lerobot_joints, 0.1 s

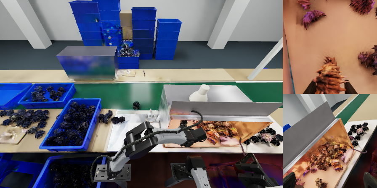R joints -2 8 85 -91 41 36, -55 -340 369, 71 -68 -17, -67 -59 -45, 93. L joints -76 118 90 -42 -33 -54, 201 -198 96, 60 -15 -79, -26 -97 -2, 41. Camera -129 73 805, 71 -2 -71, -2 -100 1
{"right_j1.pos": -1.5, "right_j2.pos": 7.9, "right_j3.pos": 85.0, "right_j4.pos": -90.6, "right_j5.pos": 41.4, "right_j6.pos": 35.8, "right_grip.pos": 100, "left_j1.pos": -76.2, "left_j2.pos": 118.3, "left_j3.pos": 90.0, "left_j4.pos": -41.7, "left_j5.pos": -33.1, "left_j6.pos": -54.5, "left_grip.pos": 44}

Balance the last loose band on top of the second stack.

{"right_j1.pos": -1.5, "right_j2.pos": 7.9, "right_j3.pos": 85.0, "right_j4.pos": -90.6, "right_j5.pos": 41.4, "right_j6.pos": 35.8, "right_grip.pos": 100, "left_j1.pos": -75.7, "left_j2.pos": 119.5, "left_j3.pos": 91.1, "left_j4.pos": -40.5, "left_j5.pos": -34.0, "left_j6.pos": -54.2, "left_grip.pos": 18}
